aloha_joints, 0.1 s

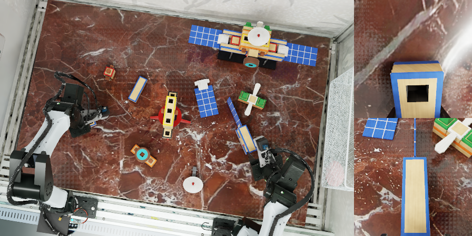R joints -20 63 32 -28 -33 -41, 270 -306 103, 61 36 -71, 51 -86 0, 47. L joints 0 100 57 -48 -1 60, 283 308 16, -1 1 -100, -86 -50 1, 31. Camera 126 -62 1361, 17 3 -98, 15 -99 0
[0.007, 1.753, 0.997, -0.834, -0.015, 1.056, 0.32, -0.356, 1.097, 0.562, -0.481, -0.577, -0.718, 0.50]

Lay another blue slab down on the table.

[0.013, 1.750, 0.983, -0.814, -0.006, 1.062, 0.50, -0.356, 1.097, 0.562, -0.481, -0.577, -0.718, 0.51]
